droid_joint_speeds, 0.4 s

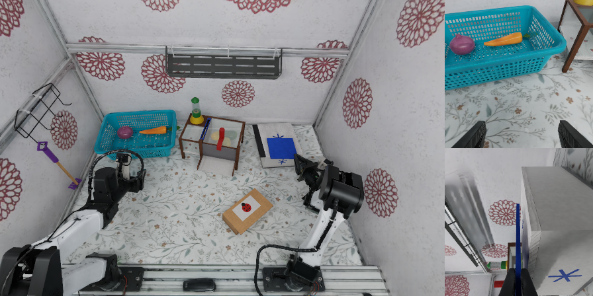R joints -26 122 39 81 -46 90, 448 -388 107, 94 35 -1, -1 0 -100, 5. L joints -2 65 24 15 5 2, 348 275 140, 89 -13 -43, -15 -99 -1, 69. Camera -147 -51 881, 64 -1 -77, 0 -100 2

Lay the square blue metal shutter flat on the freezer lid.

[-0.01, 0.10, 0.02, 0.10, -0.02, -0.01, 0.72, 0.00, 0.00, 0.00, 0.00, 0.00, 0.00, 0.24]
